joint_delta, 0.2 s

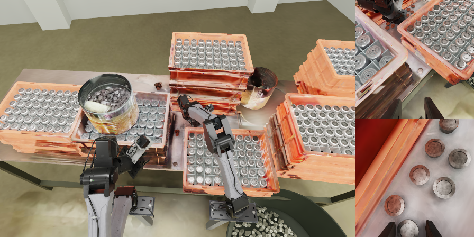R joints 27 138 106 -46 37 86, 487 -93 17, 40 -46 -79, -86 -49 -15, 35. L joints 6 33 60 -79 38 39, 132 145 275, 55 -55 -64, -71 -70 -1, 26. Camera -149 15 969, 55 3 -83, 6 -100 1

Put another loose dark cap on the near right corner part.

R500501501506494499499 L500500500500500500501
